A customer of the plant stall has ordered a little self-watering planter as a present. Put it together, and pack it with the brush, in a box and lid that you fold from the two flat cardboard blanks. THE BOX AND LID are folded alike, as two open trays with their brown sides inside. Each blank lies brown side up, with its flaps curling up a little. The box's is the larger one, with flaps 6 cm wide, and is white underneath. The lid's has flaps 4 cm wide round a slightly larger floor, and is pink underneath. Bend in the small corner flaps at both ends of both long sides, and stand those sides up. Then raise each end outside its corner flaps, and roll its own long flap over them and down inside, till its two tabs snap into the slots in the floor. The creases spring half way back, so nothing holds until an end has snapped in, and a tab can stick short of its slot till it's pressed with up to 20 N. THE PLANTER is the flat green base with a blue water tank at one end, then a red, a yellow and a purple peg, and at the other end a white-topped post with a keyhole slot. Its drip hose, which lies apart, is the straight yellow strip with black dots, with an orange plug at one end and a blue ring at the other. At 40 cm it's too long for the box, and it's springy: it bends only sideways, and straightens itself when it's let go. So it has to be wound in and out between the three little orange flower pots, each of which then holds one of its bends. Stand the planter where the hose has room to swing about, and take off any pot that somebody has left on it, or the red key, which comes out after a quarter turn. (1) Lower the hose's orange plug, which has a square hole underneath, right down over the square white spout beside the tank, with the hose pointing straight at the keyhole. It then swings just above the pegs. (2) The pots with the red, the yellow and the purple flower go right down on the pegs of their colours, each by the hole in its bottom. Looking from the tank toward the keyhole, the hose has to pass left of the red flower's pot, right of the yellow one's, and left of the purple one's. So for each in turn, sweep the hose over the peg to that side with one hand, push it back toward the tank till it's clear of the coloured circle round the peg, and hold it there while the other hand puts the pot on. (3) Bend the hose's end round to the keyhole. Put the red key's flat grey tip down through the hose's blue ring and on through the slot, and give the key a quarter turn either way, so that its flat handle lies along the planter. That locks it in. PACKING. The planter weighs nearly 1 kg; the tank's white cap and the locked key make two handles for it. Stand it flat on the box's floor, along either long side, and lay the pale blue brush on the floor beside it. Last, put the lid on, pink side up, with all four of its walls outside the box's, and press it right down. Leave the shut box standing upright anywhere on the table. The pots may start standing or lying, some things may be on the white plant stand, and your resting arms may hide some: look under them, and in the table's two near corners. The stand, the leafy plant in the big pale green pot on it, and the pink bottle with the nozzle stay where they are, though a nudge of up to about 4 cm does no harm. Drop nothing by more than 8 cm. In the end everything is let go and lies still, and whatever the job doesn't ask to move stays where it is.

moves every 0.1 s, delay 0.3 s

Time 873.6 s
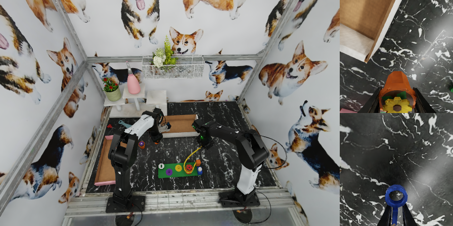C549 R560718366515598512563500423015 L480708369507600502552498415041

L542478455504516497490
L541479454504515497490
L540480452503514497490
L539480452502513497490
